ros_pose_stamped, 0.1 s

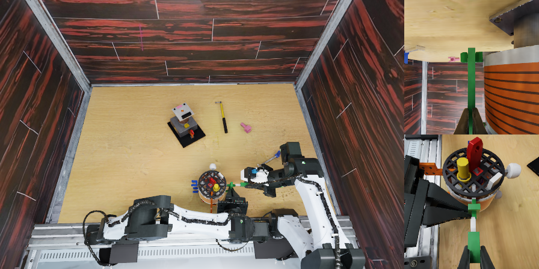R 132 -190 160, 7 71 -70, 100 -8 1, 11. L 125 -134 115, 88 -8 -47, 9 100 -1, 7. Camera -108 -8 936, 50 -3 -86, -3 -100 1
right_pose: {position: {x: 0.1315, y: -0.1898, z: 0.1599}, orientation: {x: -0.677, y: -0.626, z: -0.289, w: 0.256}}
right_gripper: {position: 0.0112}
left_pose: {position: {x: 0.1254, y: -0.1338, z: 0.1152}, orientation: {x: 0.038, y: 0.856, z: -0.026, w: 0.515}}
left_gripper: {position: 0.0068}

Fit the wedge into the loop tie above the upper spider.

right_pose: {position: {x: 0.1346, y: -0.1884, z: 0.1531}, orientation: {x: -0.685, y: -0.623, z: -0.285, w: 0.247}}
right_gripper: {position: 0.0000}
left_pose: {position: {x: 0.1254, y: -0.1338, z: 0.1151}, orientation: {x: 0.038, y: 0.856, z: -0.026, w: 0.514}}
left_gripper: {position: 0.0000}
